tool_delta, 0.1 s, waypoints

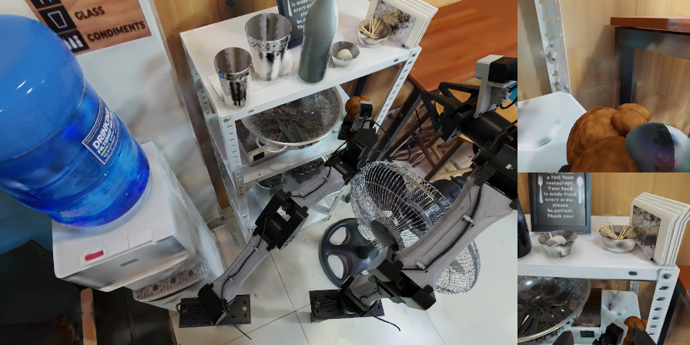R 334 421 415, -45 9 89, 89 0 46, 42. L 295 727 630, 17 1 99, 99 0 -17, 45. Camera 458, -2 87 50, 100 2 0

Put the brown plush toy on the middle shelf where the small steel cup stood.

R500501500501500500501 L496495515503500500498
